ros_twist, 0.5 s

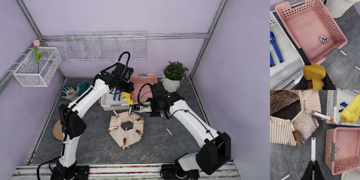R 283 -128 186, 30 39 -87, 93 8 36, 6. L 425 -35 217, 41 -43 -80, -49 -85 21, 29. Camera -136 -53 874, 64 -1 -77, -2 -100 0

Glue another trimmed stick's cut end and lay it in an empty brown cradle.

right_twist: {linear: {x: -0.005, y: 0.011, z: -0.018}, angular: {x: -0.10, y: 0.25, z: 0.41}}
right_gripper: {position: 0.000}
left_twist: {linear: {x: 0.008, y: 0.009, z: 0.000}, angular: {x: 0.00, y: 0.00, z: 0.03}}
left_gripper: {position: 0.000}
